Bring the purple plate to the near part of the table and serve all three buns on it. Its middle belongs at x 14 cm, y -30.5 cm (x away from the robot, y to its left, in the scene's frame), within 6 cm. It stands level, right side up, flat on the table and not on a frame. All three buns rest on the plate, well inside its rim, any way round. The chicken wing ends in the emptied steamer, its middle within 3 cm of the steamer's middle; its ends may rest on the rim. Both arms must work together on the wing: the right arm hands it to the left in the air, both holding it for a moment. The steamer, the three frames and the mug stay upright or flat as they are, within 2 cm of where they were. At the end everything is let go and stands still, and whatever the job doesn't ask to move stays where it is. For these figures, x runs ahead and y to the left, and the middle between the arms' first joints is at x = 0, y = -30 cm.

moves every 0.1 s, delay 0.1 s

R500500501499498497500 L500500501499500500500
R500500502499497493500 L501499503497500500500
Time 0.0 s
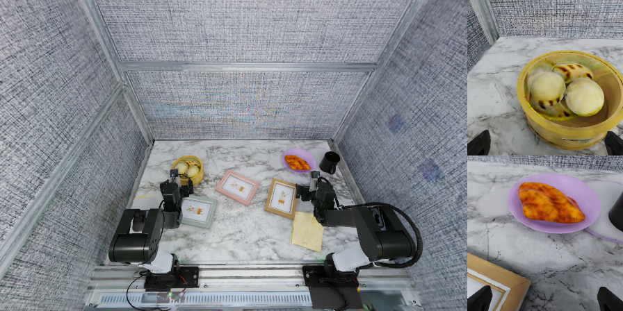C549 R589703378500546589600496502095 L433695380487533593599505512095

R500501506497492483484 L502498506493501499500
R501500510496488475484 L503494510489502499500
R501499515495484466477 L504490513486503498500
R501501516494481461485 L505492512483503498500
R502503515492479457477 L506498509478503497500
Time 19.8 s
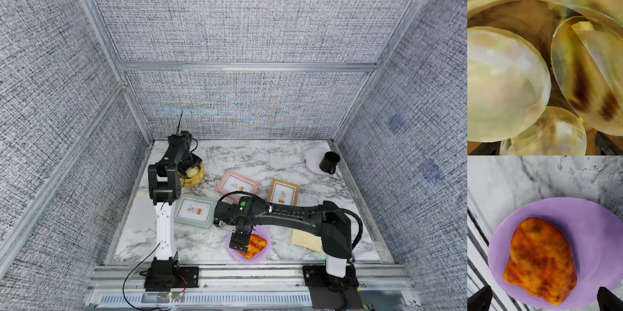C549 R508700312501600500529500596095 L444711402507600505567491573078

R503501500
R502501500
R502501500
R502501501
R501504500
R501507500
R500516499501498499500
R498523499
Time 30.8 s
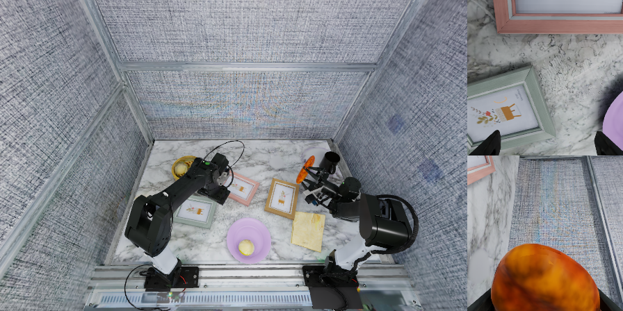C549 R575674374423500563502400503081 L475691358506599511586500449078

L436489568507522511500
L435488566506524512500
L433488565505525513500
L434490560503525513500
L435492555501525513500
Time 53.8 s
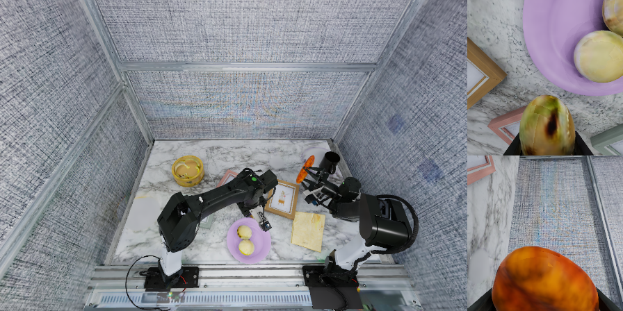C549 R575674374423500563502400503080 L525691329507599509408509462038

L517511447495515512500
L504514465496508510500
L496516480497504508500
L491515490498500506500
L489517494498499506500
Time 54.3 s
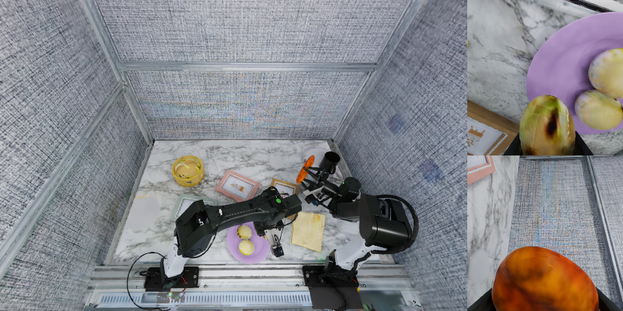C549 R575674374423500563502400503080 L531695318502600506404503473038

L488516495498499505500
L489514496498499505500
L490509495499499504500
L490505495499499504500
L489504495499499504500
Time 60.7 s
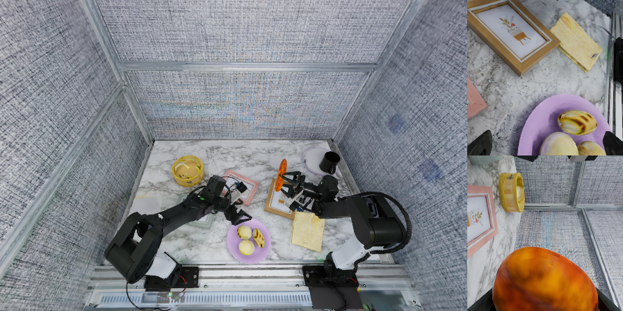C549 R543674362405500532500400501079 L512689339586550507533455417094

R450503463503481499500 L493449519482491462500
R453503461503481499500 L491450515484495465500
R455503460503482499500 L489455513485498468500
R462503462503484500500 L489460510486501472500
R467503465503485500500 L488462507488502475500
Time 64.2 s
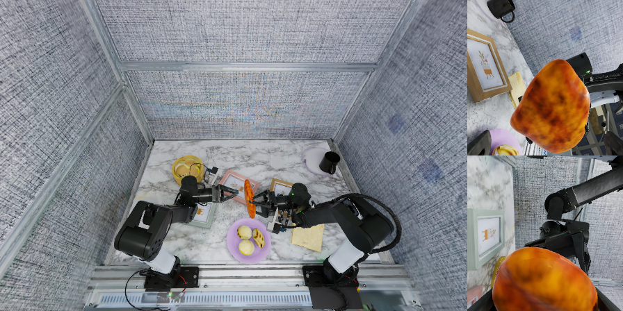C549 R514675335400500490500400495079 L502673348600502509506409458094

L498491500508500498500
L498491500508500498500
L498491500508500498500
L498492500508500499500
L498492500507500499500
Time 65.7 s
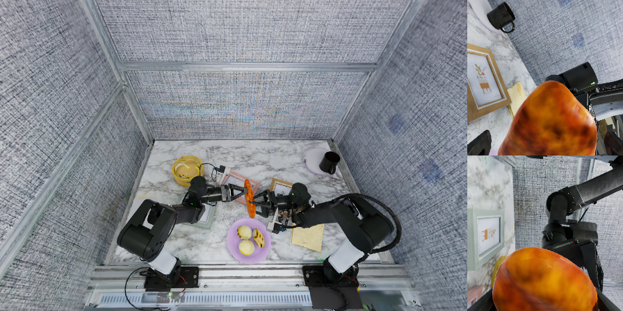C549 R514675335400500490500400495079 L514671350599502515509412454094

L510488503511497497500
L507487501511497496500
L505487501511498496500
L503487501511498497500
L502488501510498497500
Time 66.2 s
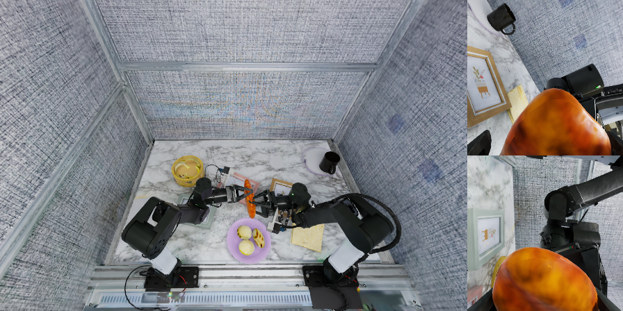C549 R514675335400500490500400495079 L516672350599502517509412453094

L501488501510498497500
L501488501510499497495
L500488501509499497495
L500488500509499497490
L500489501509499497490
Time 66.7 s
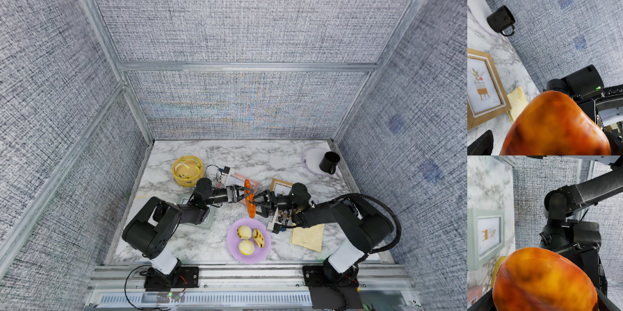C549 R514675336400501490500400495079 L516671350599501517509413452087

L500490501508499498490
L499491501508499498490
L499491501508499498490
L499491501508499498490
L499491501508499498490
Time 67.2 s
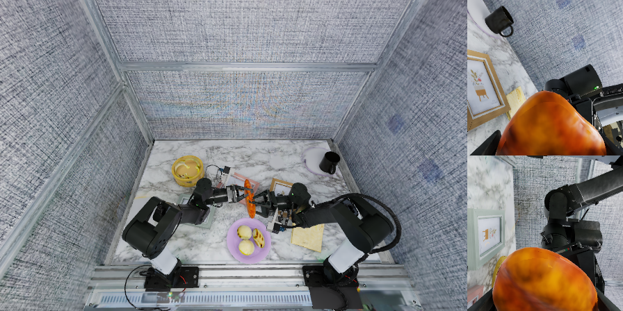C549 R514675336400501491500400496079 L517671350599500517509413451076

L499491501508499498495
L499491501507499498495
L500492501507499498495
L500492501506499498505
L498493501506499498500
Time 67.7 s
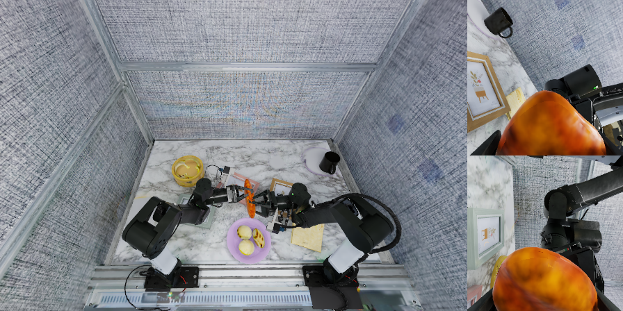C549 R514675336400500491500400494079 L517670350599500517508414450076

L497493501506499499500
L495494500505499499500
L495494499505500499500
L495494499505500499500
L496494499505500499500
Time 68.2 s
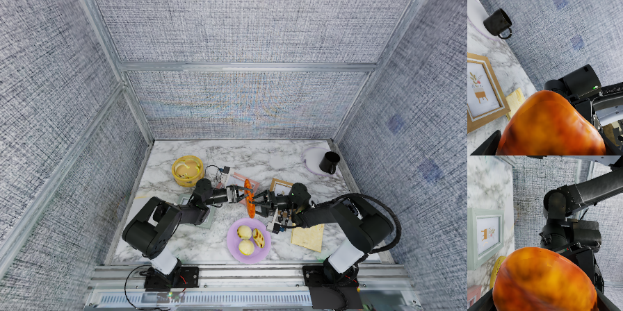C549 R514675335400500490500400494079 L516670350599499517508414449076

L496494500504499499500
L496494501504499499500
L496494501504499499500
L496494501504499499500
L496494500504499499500
L496494500504499499500
R501501501499501500517 L496494500504499499500
R501501501499501500517 L496495500504500499500
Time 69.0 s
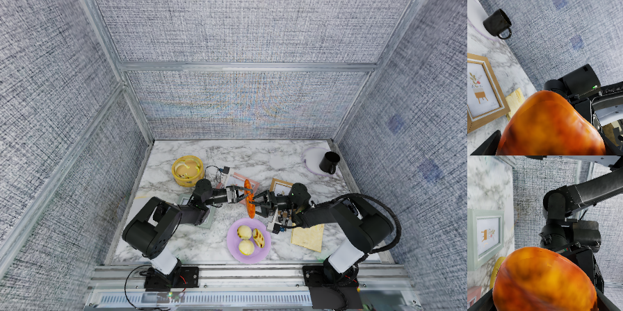C549 R514675335401500490500400495085 L516670349599499517508415448076

R501500501500501500510 L497494500504500499500
L498492500503500499500
R507501501 L498492500503500499500
R513501501 L498492500
R527502504 L496493500
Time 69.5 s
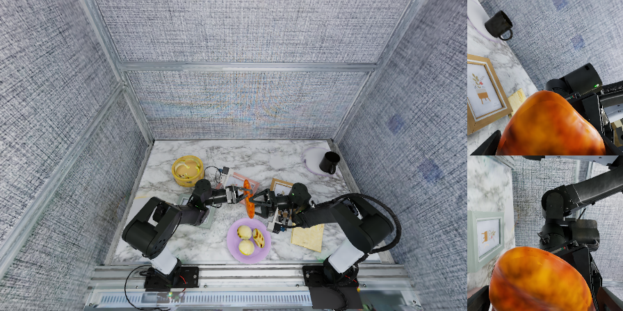C549 R515675336400500490500400497095 L516671350598499518509416447076

R538502504 L494493500
R544501512502505500500 L488493499
R544500518502508500500 L484492497
R541500523502512500500 L481491507502497500500
R540502526502514500500 L480489517503495502500
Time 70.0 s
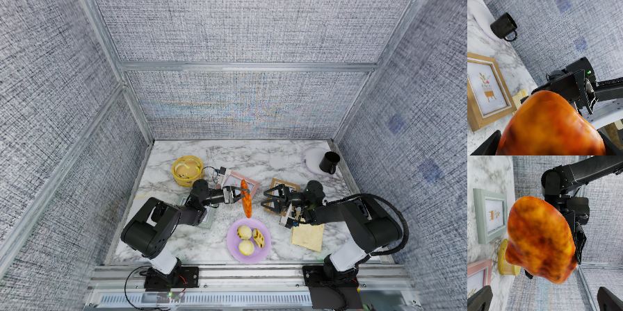C549 R532674344400500501500400496095 L511672351598500521511415448076

R534503522501513499500 L480492539503489507500
R529503518501512499500 L480494557503484511500
R519503511501508499500 L477495568503481515500
R513503507501506499500 L473502572500478518500
R507504502501503499500 L467512570497478522500
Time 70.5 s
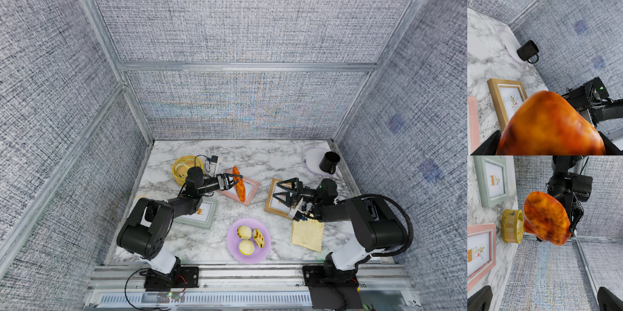C549 R543674352401499516500400496095 L503668372591509540531421447076

R504504500 L464519567494478525500
R502504499 L458521562493479528500
R501504499 L455521557492480529500
R501504499 L450521550491482531500
R501504499 L447522544489484532500
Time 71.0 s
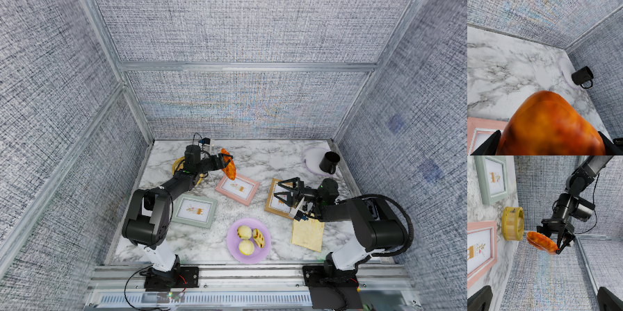C549 R544674353401500517500400497095 L487672400567539563570438465076

R502504499 L444521537487487533500
R501504499 L442520531486489533500
R501503499 L441520522484492534500
R501503499 L440520514482494534500
R501503499 L440519506480496533500
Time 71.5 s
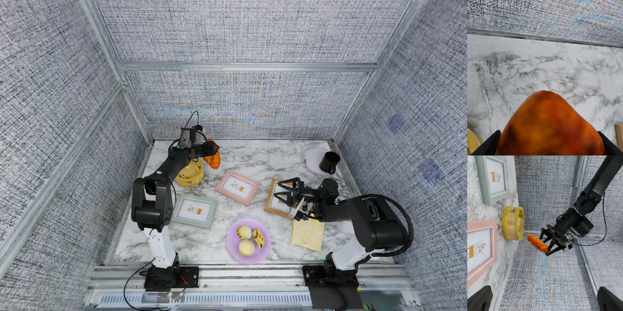C549 R544674353401500517500400496095 L466676416537568563593468481076

R501503499 L440517500479498532500
R501503499 L443515493477500530500
R501503499 L446514488477502528500
R501502500 L454514483478503523500
L461515479479503519500
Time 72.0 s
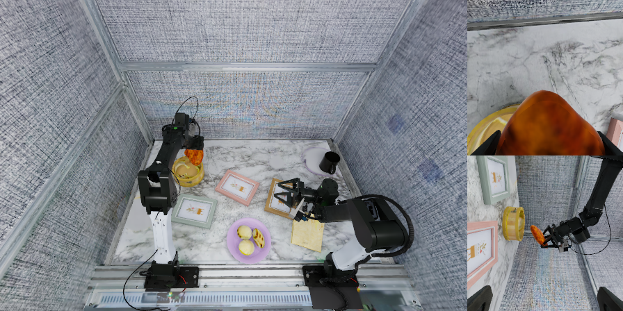C549 R544675352401500517499400496095 L448678421512585551599496484076

L471517478482503514500
L478517479485502511500
L487519482489501507500
L491518488493500504500
L494518492496499502500
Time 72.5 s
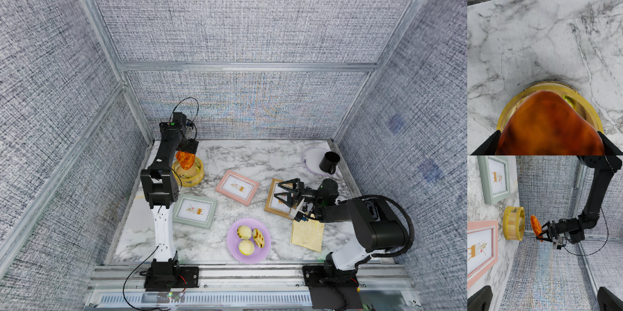C549 R544675352401500517499400495095 L441685416502593537598506480076

L496515494
L496504497
L497495500
L497488501503499500500
L497485500503498499500
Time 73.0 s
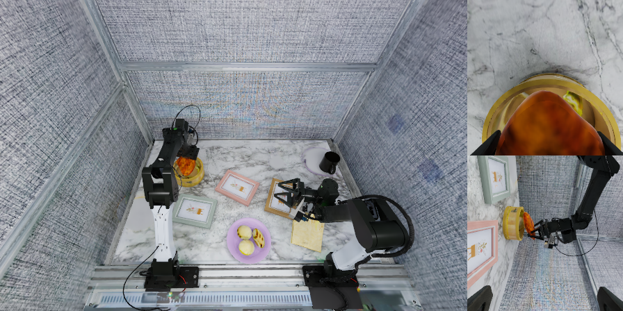C549 R544675352401500517499400495095 L441693415501594533598506479076

L497485499503498499500
L497485499503498499500
L497485498502498499500
L497486497
L497486497
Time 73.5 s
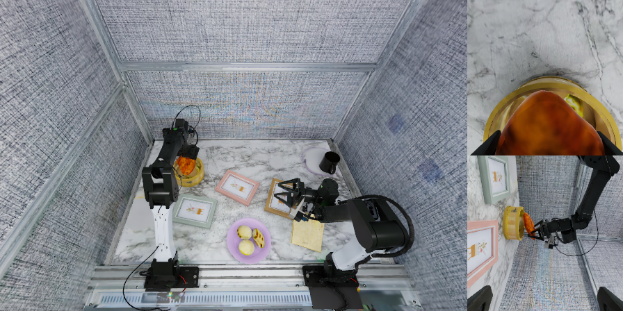C549 R544675352401500517499400495095 L441693415501594534598506479076

L497486497
L497486497
L497486497
L497486497
L497486497
L497486497
L497486497
L497486497
L498486498
L499486499
L500486499
L500486500
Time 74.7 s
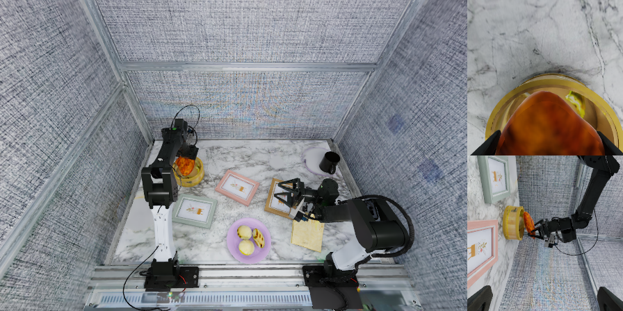C549 R544675352401500517499400495095 L440693414501594533598506480076

L500486500503499500500
L500486500
L500487500
L500487500
L500487500
L501487500
L500490500
L500494500
L499504500
L498514500
L498521499
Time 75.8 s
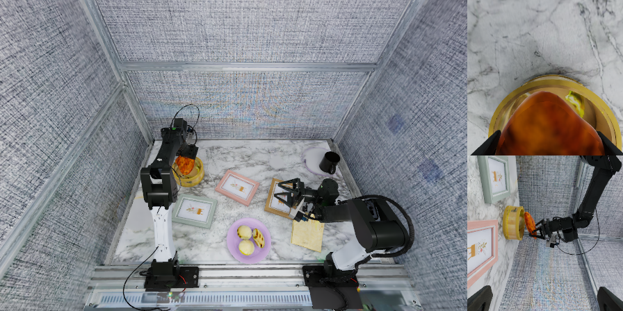C549 R544675352401500517499400495095 L440693414501594534598507480076

L498523500
L499521501
L500518503503499500500
L499514503503499500500
L500511502503499500500
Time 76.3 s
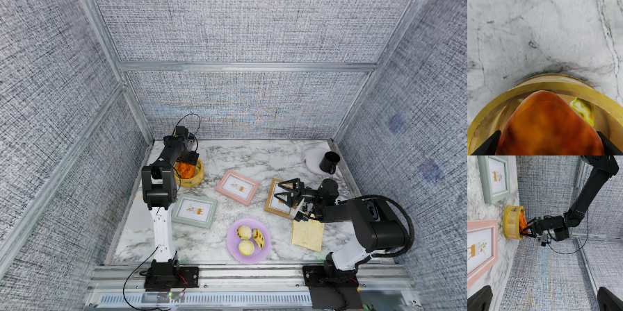C549 R544675352401500517499400495095 L439704413501594533598506480076

L500507502
L500504502
L500502501
hold
L500501500501499499515
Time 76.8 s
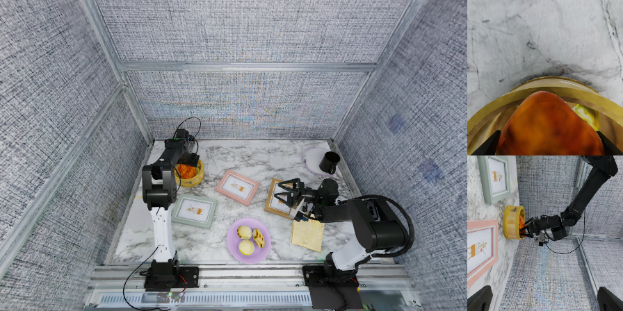C549 R544675352401500517499400495095 L439706414501594535598507480076

L500501499500499499515
L500501499500499500510
L500502499
L500498497
L500495496
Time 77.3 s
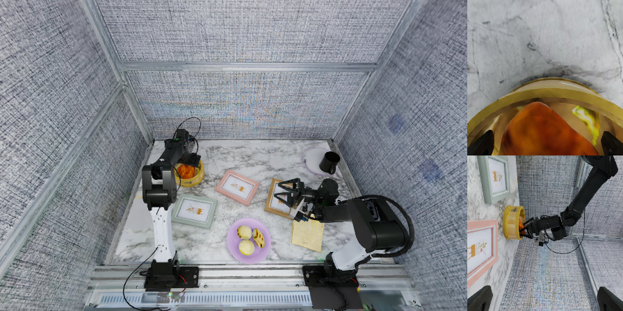C549 R544675352401500517499400495095 L439706414501594535598507480089

L500486492
L500476488
L500468482
L500464478
L501466472
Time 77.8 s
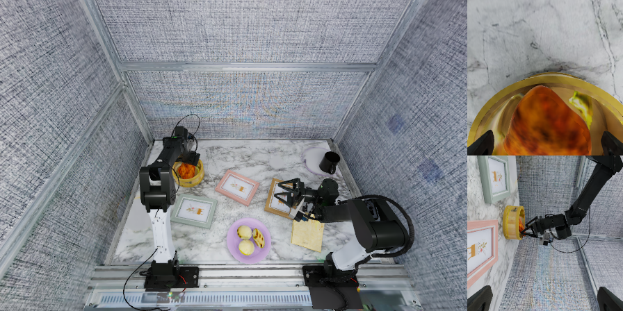C549 R544675352401500517499400495095 L439695411501593538598507481089

L501471467
L501478464496499499500
L501482465496499499500
L501487470496499499500
L501490474496499500500
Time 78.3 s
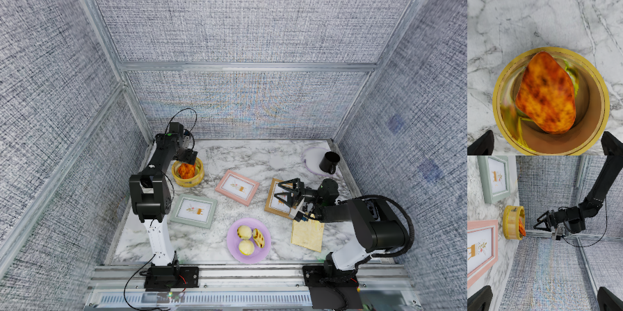C549 R544675352401500517499400495095 L439684401501592539598508481089

L501495480496499500500
L501499484496499500500
L501503488496499499500
L501505491496499499500
L501505492497499499500
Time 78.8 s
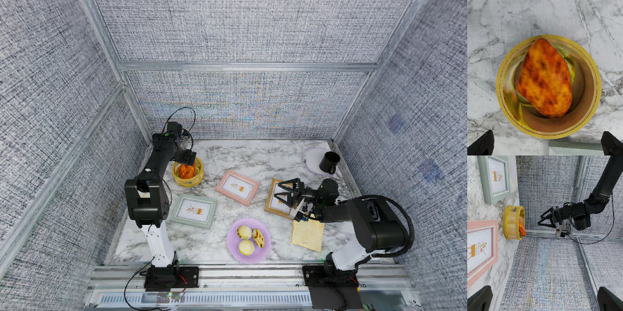C549 R544675352401500517499400495095 L439681398501593538598507480089

L501505493
L501505494
L500504495
L500503495
L500503495
L500503495
L500503495
L500502496
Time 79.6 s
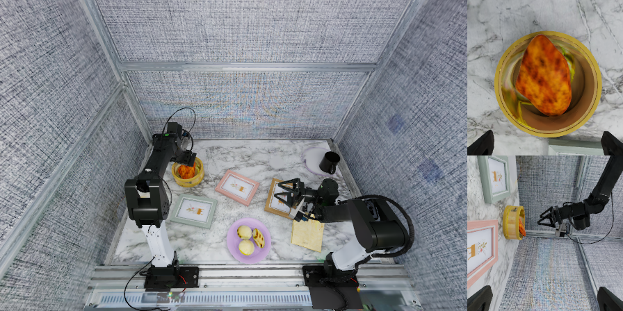C549 R544675352401500517499400495095 L439681397501593537598507480089

L500502496
L500501497
L500501498
L500501498
L500501498
L500501498
L500501498
L500501498
hold
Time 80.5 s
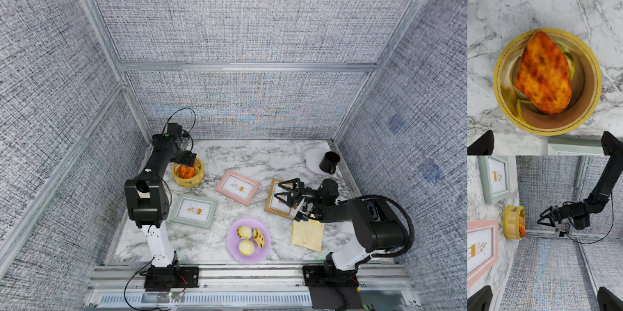C549 R544675352401500517499400495095 L439682396501593536598507481089

hold
hold
hold
hold
hold
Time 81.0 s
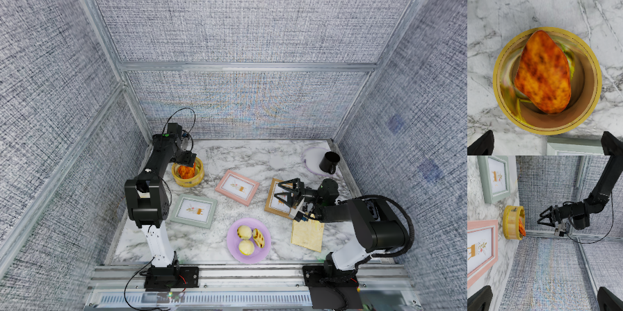C549 R544675352401500517499400495095 L439682396501593535598506481089

hold
hold
hold
hold
hold
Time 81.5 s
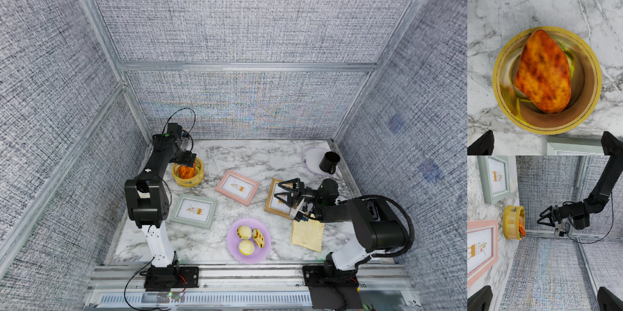C549 R544675352401500517499400495095 L439682396501593535598506481089

hold
hold
hold
hold
hold
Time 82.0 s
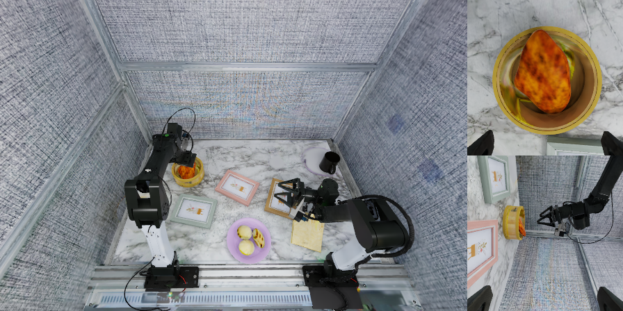C549 R544675352401500517499400495095 L439682396501593535598506481089

done
